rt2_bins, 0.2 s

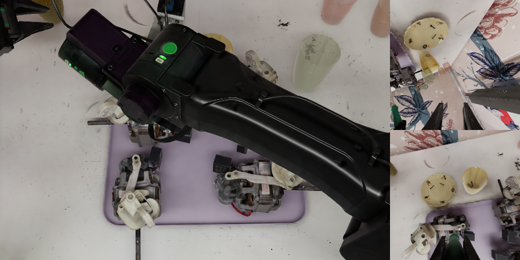R 339 42 231, 67 -4 -74, -17 -98 -10, 19. L 456 250 223, 50 -68 -54, 85 25 47, 22. Camera -2 1 728, 44 -1 -90, -1 -100 0

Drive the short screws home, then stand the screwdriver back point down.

0 128 128 128 129 128 128 255 128 128 128 128 128 128 193
